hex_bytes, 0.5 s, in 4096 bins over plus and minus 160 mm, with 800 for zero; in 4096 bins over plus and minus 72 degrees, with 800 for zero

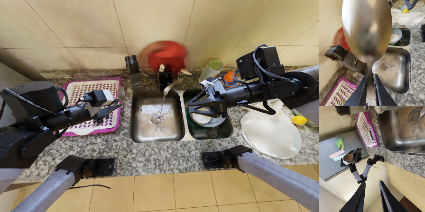R 119 296 136, -88 47 -5, 46 82 -34, 32. L -147 339 165, 72 45 53, 44 29 -85, 17. Camera 562, 3 91 42, 100 -3 0

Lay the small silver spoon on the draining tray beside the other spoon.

8179B469F6638FE5AEA224064EC59D8715674E3FFF
